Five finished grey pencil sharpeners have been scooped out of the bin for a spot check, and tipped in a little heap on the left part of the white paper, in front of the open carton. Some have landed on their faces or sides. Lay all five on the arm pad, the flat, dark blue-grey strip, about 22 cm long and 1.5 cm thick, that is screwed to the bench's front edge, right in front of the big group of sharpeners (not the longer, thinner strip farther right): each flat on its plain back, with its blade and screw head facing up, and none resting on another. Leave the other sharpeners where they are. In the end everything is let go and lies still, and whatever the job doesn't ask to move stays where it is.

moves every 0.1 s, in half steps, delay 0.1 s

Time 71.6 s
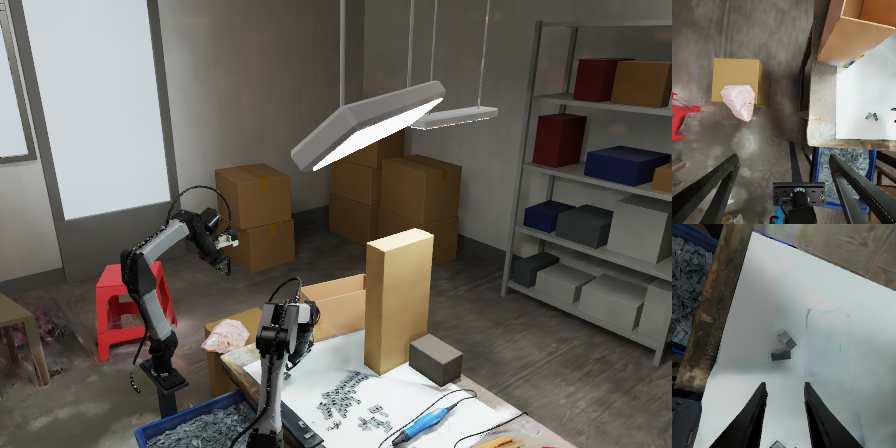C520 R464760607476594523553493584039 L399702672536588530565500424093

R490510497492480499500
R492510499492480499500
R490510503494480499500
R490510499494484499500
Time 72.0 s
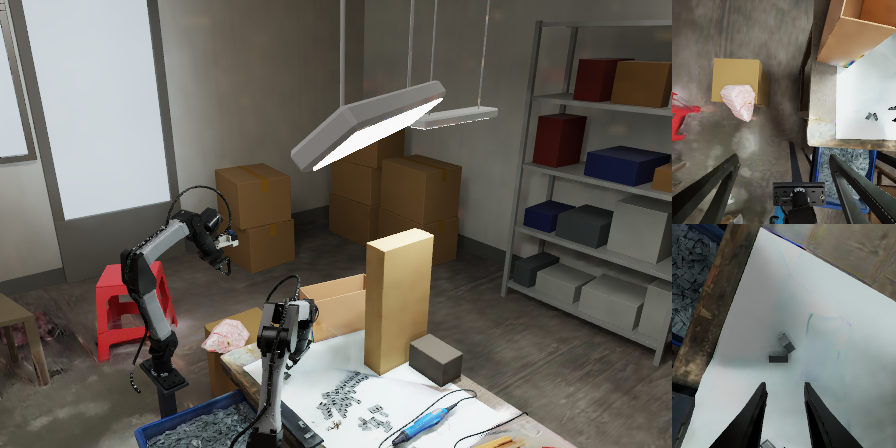C520 R464760609477595520546493589039 L399702672536588530565500424093

R491510493494488501500
R493510489494492501500
R495510491496494504500
R495510491496496504500
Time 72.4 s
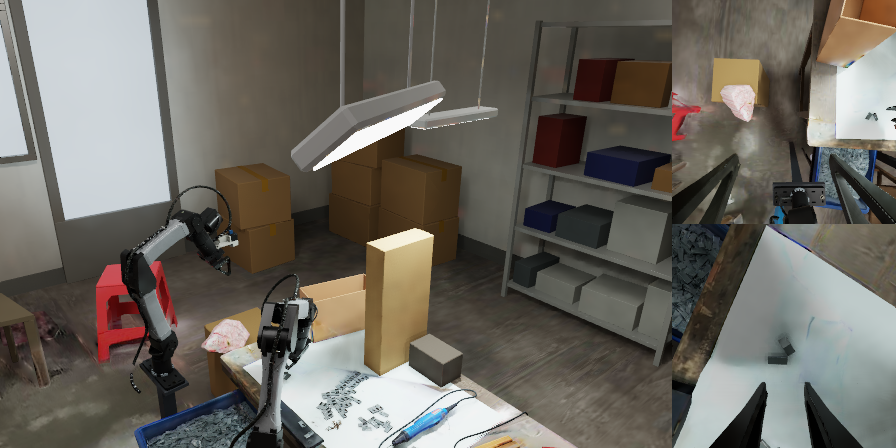C520 R463760609477596518542493591039 L399702672536588530565500424093

R495510493496496504500
R495508493496496504500
R494506495
R496500500
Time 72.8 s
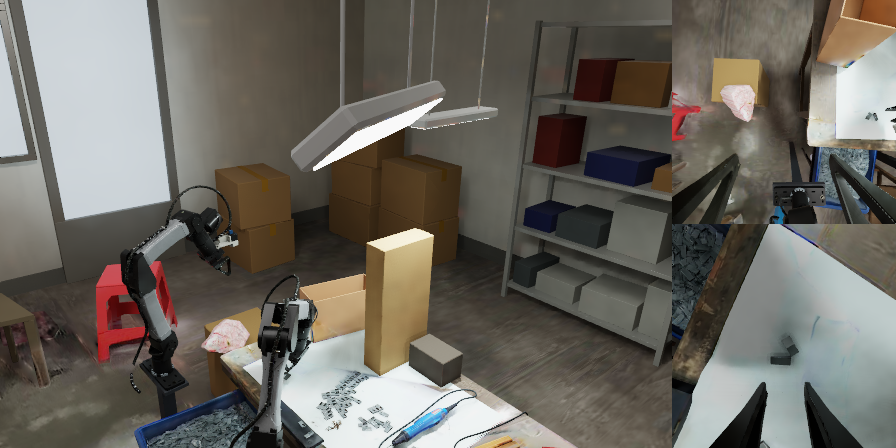C520 R463761608477596515540495591039 L399702672536588530565500424093

R496496502
R498496502
hold
hold
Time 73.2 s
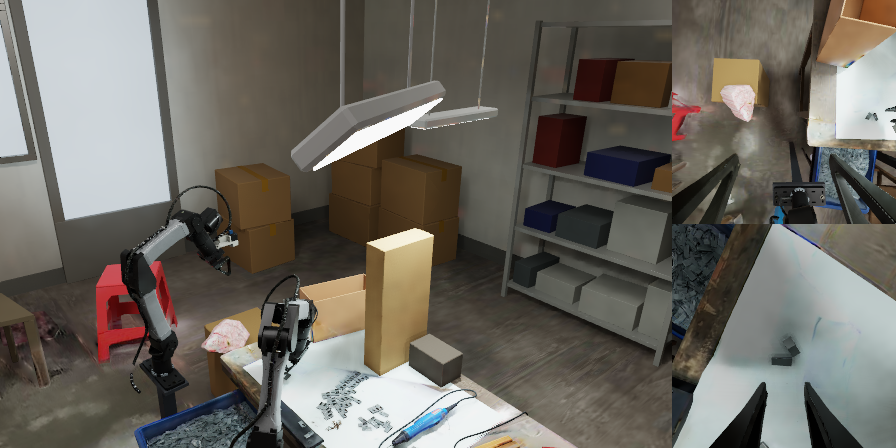C520 R463761608476596515539495592039 L399702672536588530565500424093

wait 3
R500502500500502498500
R500504500499502494500
R498508502498504486500
R496512502496504477500
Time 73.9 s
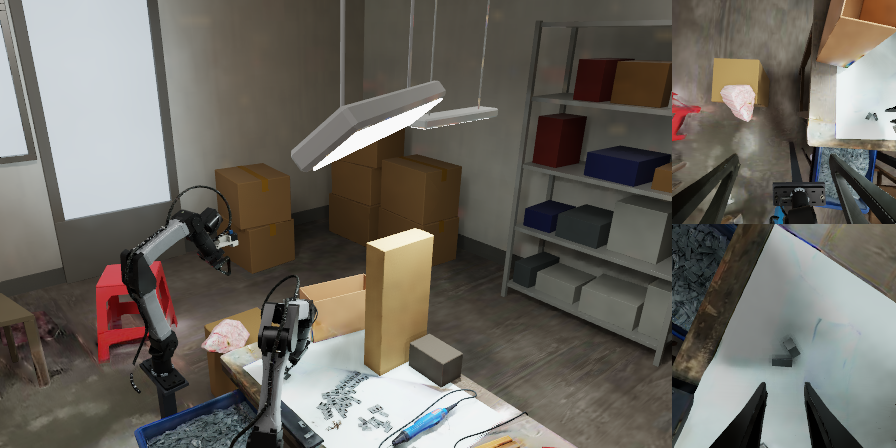C520 R462761608476596515539495592039 L399702672536588530565500424093

R496520502494506467500
R498524502492508461500
R506526503492510459500
R510526503492510461500
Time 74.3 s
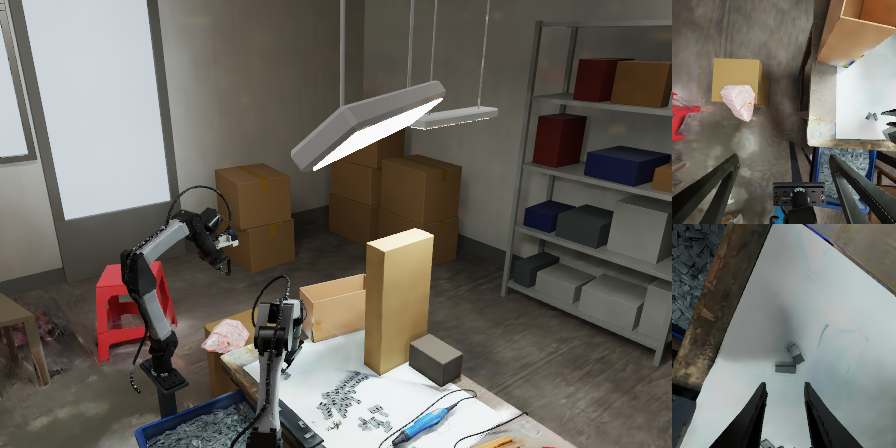C520 R459763608488599512538494592039 L399702672536588530565500424093

R515520506496510467500
R517512508499510472500
R517508506500508480500
R515508506502506484500
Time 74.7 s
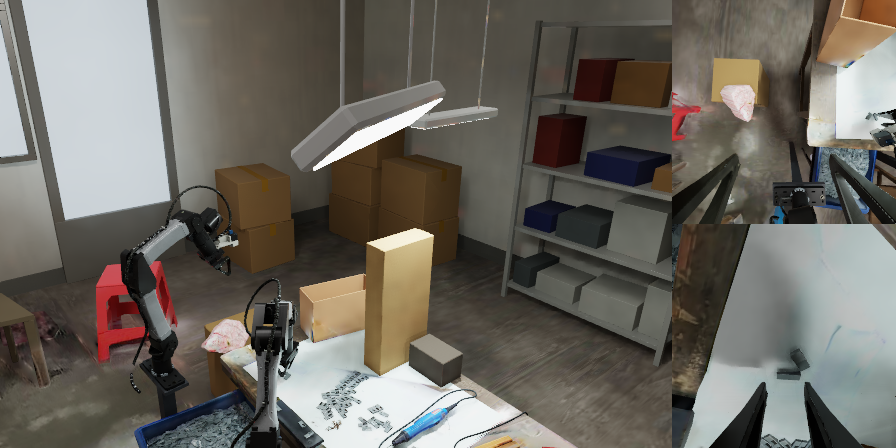C520 R459766608501600508539493592039 L399702672536588530565500424093

R511510507503504490500
R509514507503504492500
R508518505503504492500
R508524503501504492500
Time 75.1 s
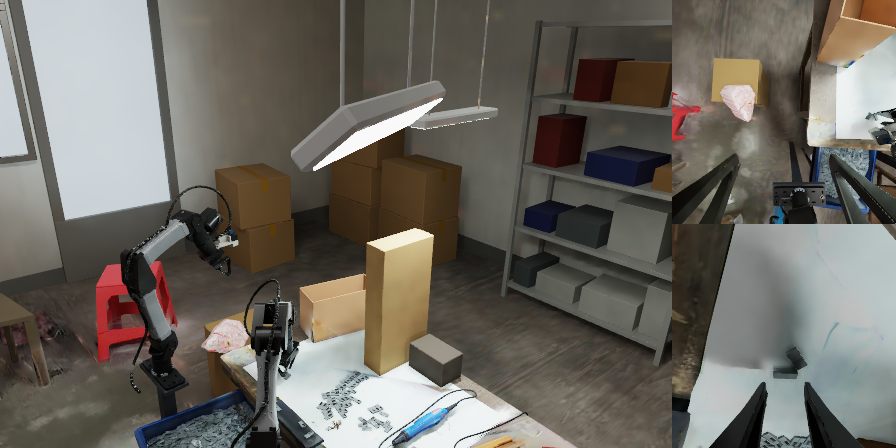C520 R459767609503600509540491591039 L399702672536588530565500424093

R506528499499502492500
R506530499499502494500
R506524497499502494500
R506516499501502494500
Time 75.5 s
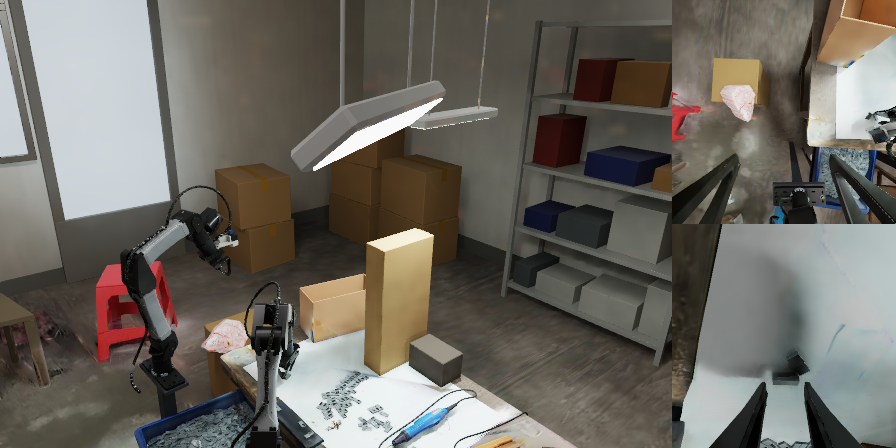C520 R460769609504600508540491591039 L399702672536588530565500424093

R504512498501502494500
R504510498501502494500
R506508499501502494500
R504508496499502494500
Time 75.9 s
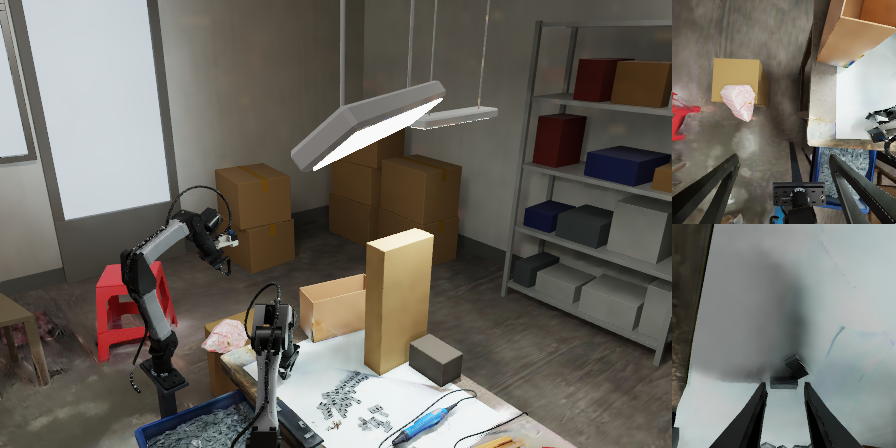C520 R460770609504600509540490591039 L399702672536588530565500424093

R504506496
R502504498
R502504498
R502504498
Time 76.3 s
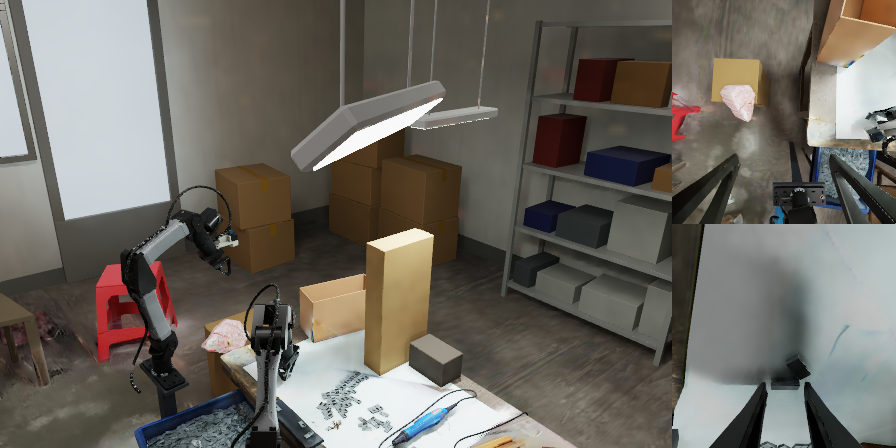C520 R460771609506599509540490591039 L399702672536588530565500424093

hold
hold
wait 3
R500504500500500500495
R500510502500500500495
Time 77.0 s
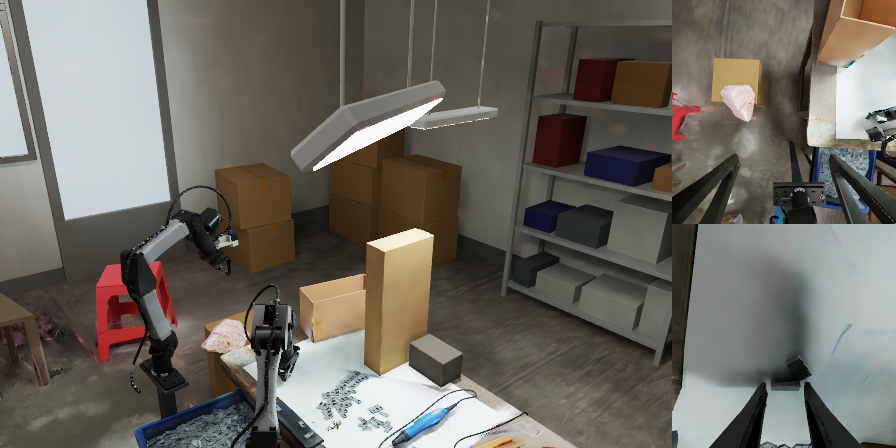C520 R460771609507599508541490591038 L399702672536588530565500424093

R500508500500500500494
R500506500500500500494
R500506498500500500494
R500506498500500500494
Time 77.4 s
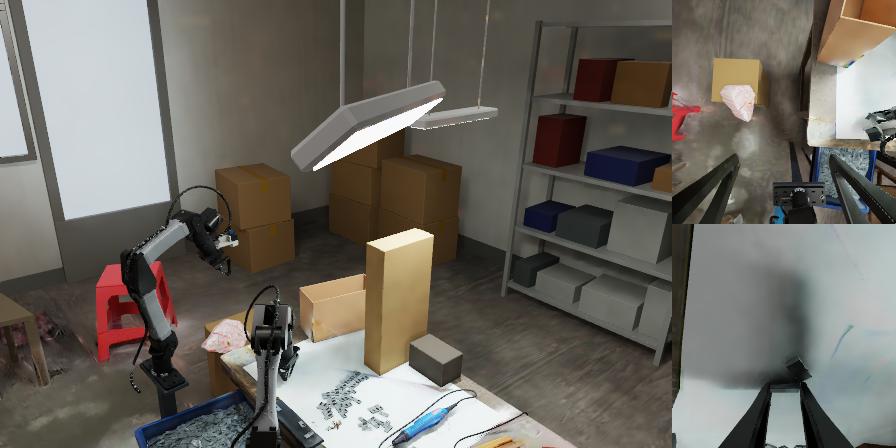C520 R460772609507599509541489591030 L399702672536588530565500424093

R498506496500500502494
R498506496498500502494
R498506496498500502495
R498506496498500502495
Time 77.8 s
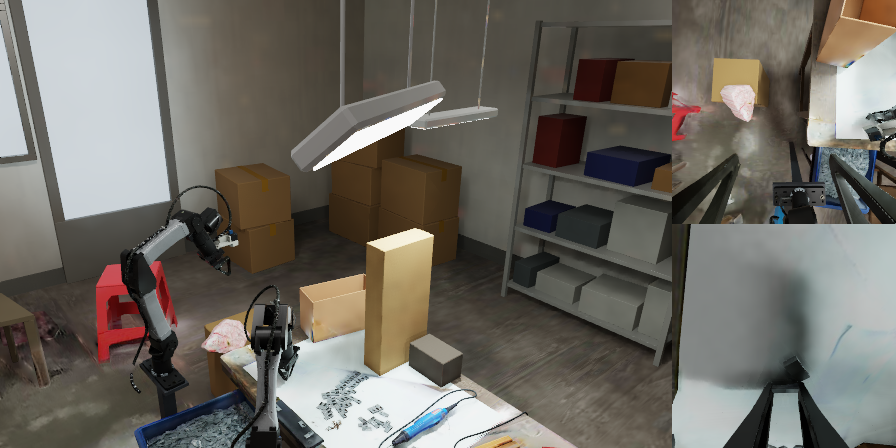C520 R460772609507599509541489591027 L399702672536588530565500424093

R498506496498500502507
R498506496
R498504496
R498504496
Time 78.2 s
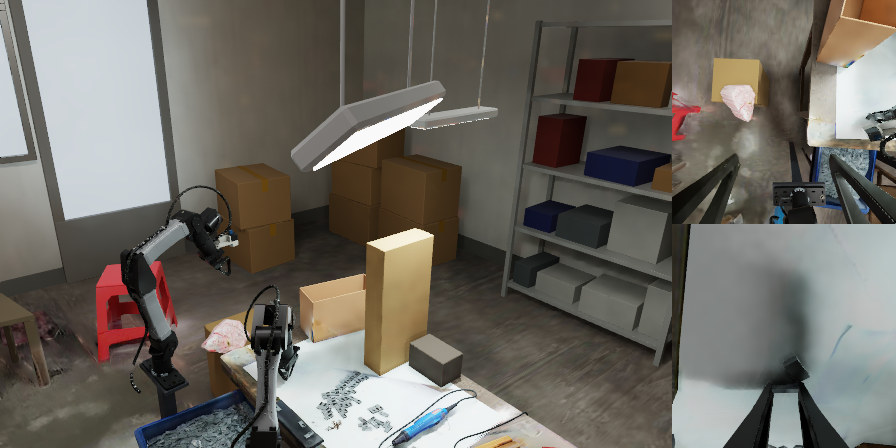C520 R460772609507599509541489591027 L399702672536588530565500424093

R498506496
R498496496
R498486496
R498460496
R498436498
R501420494502506504500
R500408496507512507500
R503412488511522513500
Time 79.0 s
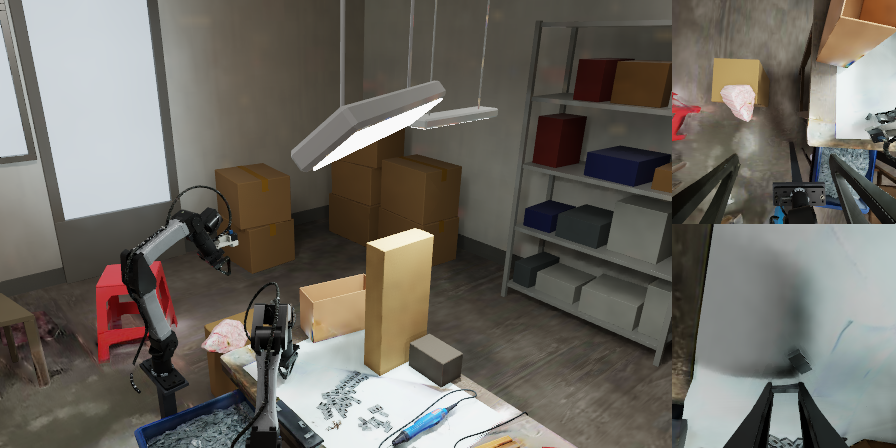C520 R460769607506600505541493591027 L399702672536588530565500424093

R504410484516528518500
R506418479522538522500
R509434473523544525500
R507446477527546525500
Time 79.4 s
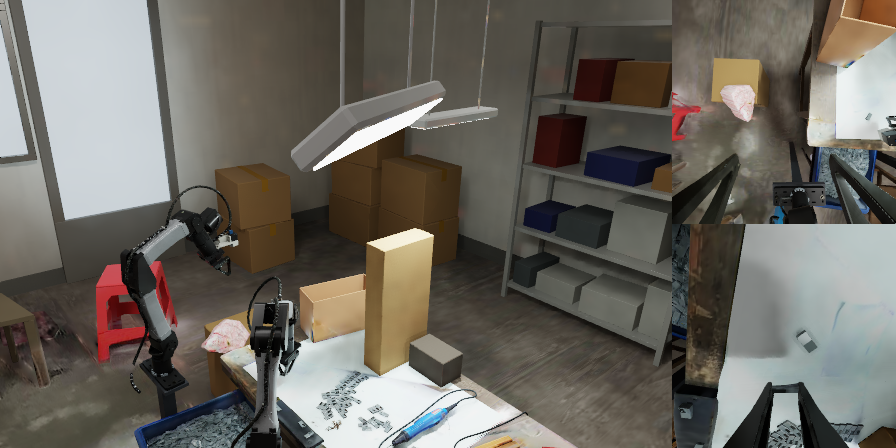C520 R460763602499600507554495584027 L399702672536588530565500424093

R504450486532548524500
R503452494536548524500
R504450500540550522500
R508448505542550521500
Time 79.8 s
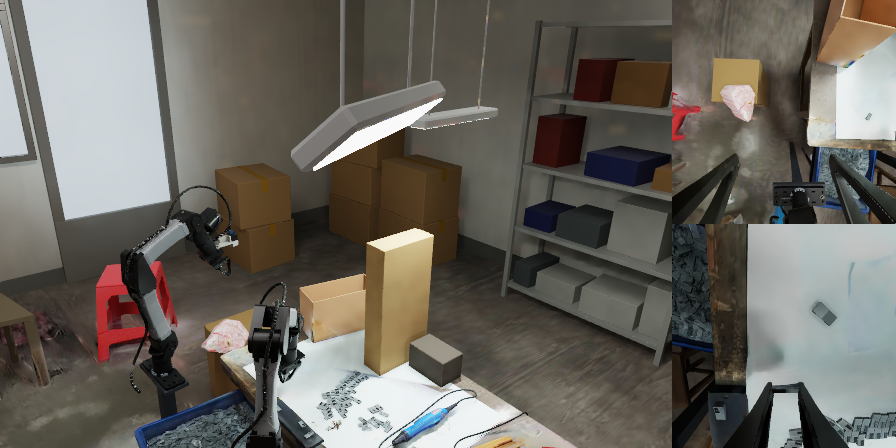C520 R460763593491599513572497569027 L399702672536588530565500424093

R507448507544550519500
R509448509544550517500
R509448509546550517500
R513446511547550513500
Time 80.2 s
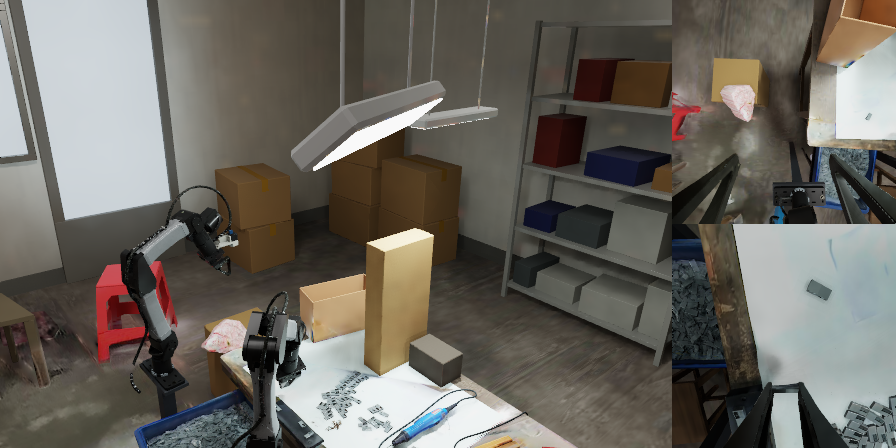C520 R460763586488596526587497549027 L399702672536588530565500424093

R513446511549550513500
R515444514551550510500
R517446512551552508500
R521444512552552504500
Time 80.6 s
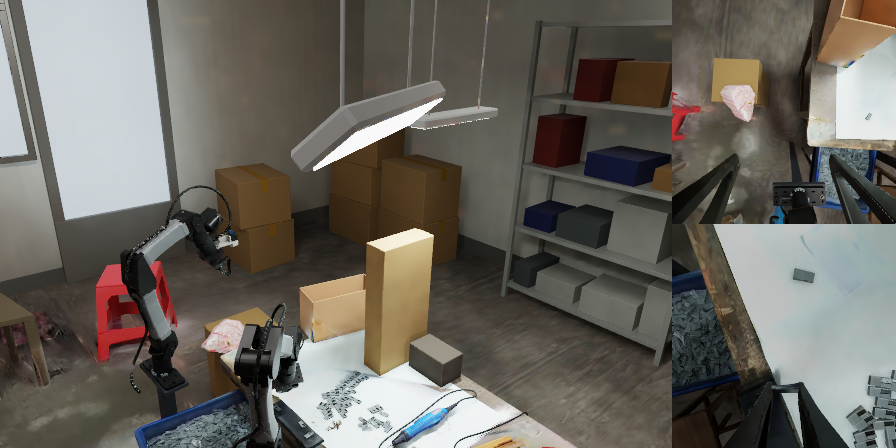C520 R460763580490591541596498527027 L399702672536588530565500424093

R523442515552554502500
R523440515552552500500
R521440512552554500500
R523440509553554498500
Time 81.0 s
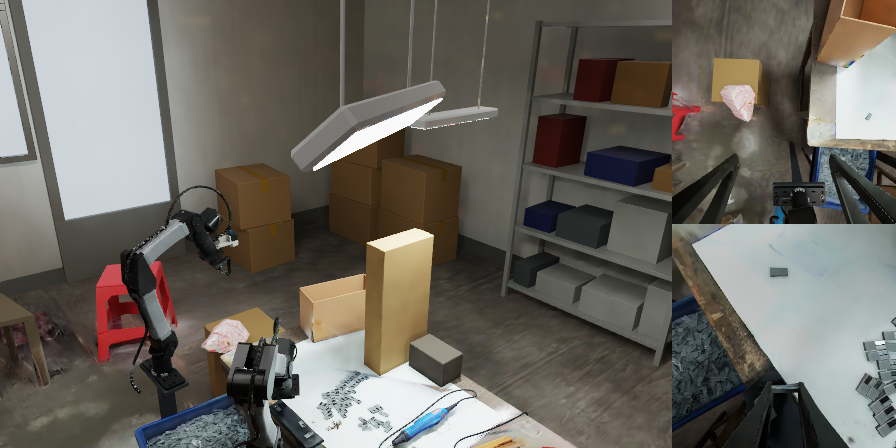C520 R460763574500583555600497503027 L399702672536588530565500424093

R523440507553556496500
R526440505553558494500
R528438505553560492500
R532438502551562492500
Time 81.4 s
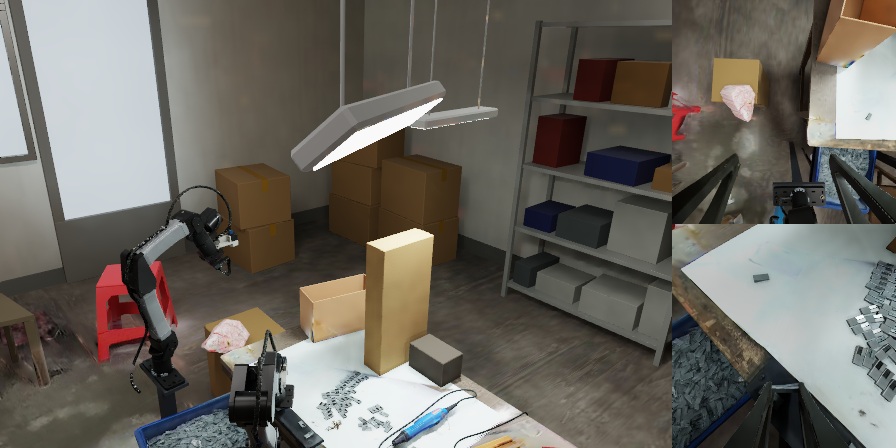C520 R460764569515575565598496482027 L399702672536588530565500424093

R534438498551564492500
R535440494551564490500
R533442490551564490500
R534444488552564488500
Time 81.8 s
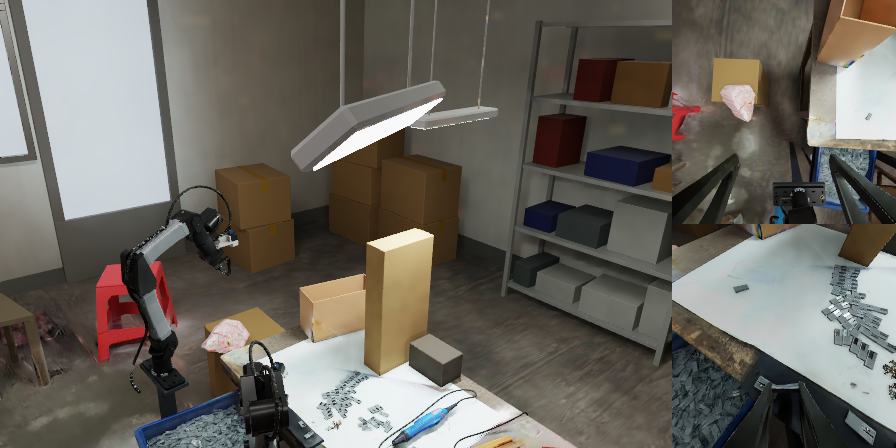C520 R460763565534564569592494461027 L399702672536588530565500424093

R534446486552564488500
R534450484550562485500
R532456479548560485500
R528458483546552487500
